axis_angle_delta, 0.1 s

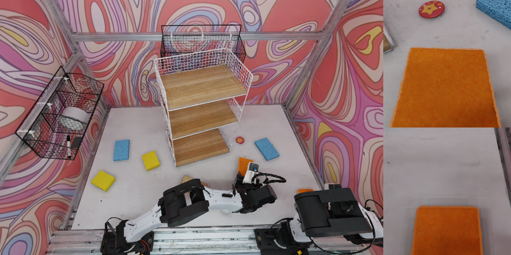R 124 -468 71, 78 0 -63, 0 -100 0, 91. L 253 -200 43, 87 -18 -46, -25 -96 -9, 56. Camera -107 51 857, 62 -1 -78, -2 -100 0

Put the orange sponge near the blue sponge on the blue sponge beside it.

right position: 0.0 0.0 0.0; rotation: 1.00 0.04 -0.07 0.1
left position: -0.7 3.0 3.3; rotation: -0.94 -0.09 0.34 4.5; gripper: 4.5
